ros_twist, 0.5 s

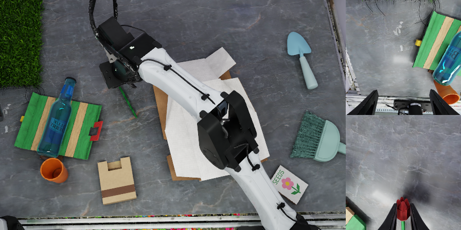R 425 101 31, 24 31 -92, 47 -87 -18, 21. L 265 374 147, 0 0 -100, 8 -100 0, 76. Camera 0 -2 850, 36 -6 -93, -2 -100 5

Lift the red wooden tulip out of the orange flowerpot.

right_twist: {linear: {x: 0.001, y: 0.000, z: -0.030}, angular: {x: 0.00, y: 0.00, z: 0.00}}
right_gripper: {position: 0.015}
left_twist: {linear: {x: 0.000, y: 0.000, z: 0.000}, angular: {x: 0.00, y: 0.00, z: 0.00}}
left_gripper: {position: 0.076}
